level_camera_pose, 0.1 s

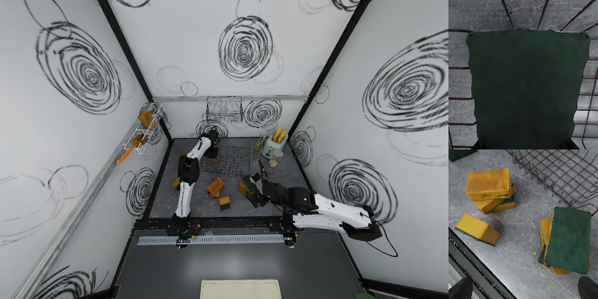R 154 658 255, -51 72 48, 74 8 67, 92. L -96 788 587, 0 99 17, 99 3 -12, 53. Camera 889, 0 77 64, 100 0 0
R539664314449572548574508567092 L476697397500599517599503488053

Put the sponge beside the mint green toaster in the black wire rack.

R550669314466576555585501552092 L476697397500599517599503488019
